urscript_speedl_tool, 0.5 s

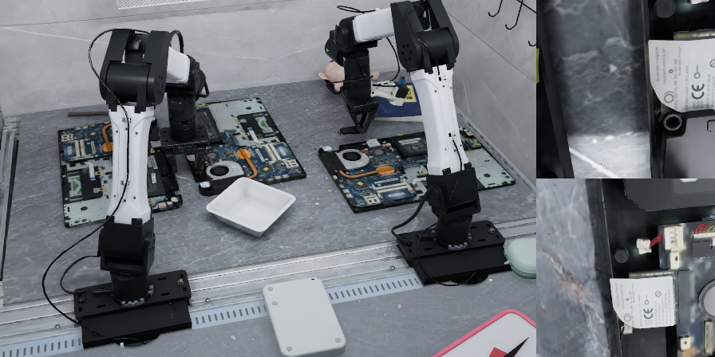R 216 825 1366, 14 99 3, 19 0 -98, 24. L -184 850 1240, -3 99 11, 97 0 22, 43. Camera 880, 0 58 81, 100 0 0

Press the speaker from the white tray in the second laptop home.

speedl(in_tool([0.003, 0.016, 0.039, 0.00, 0.00, 0.00]), a=5) # right
rq_move(206) # right
speedl(in_tool([0.019, 0.007, -0.093, -0.03, 0.07, 0.01]), a=5) # left
rq_move(137) # left
